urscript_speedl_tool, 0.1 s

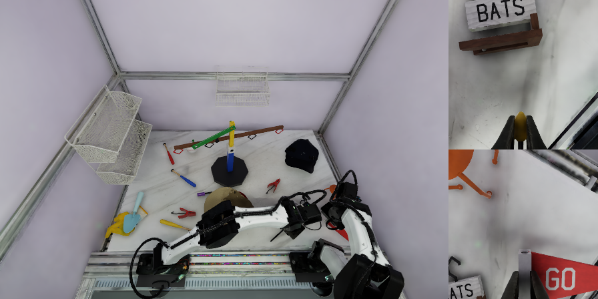R 476 818 296, 27 94 21, 52 4 -85, 12. L 284 836 266, 25 95 20, 60 1 -80, 13. Camera 885, 1 77 64, 100 -1 0

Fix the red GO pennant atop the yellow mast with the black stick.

speedl(in_tool([0.001, 0.000, 0.004, 0.00, 0.00, 0.00]), a=5) # right
rq_move(234) # right
speedl(in_tool([0.000, 0.000, 0.000, 0.00, 0.05, 0.00]), a=5) # left
rq_move(233) # left
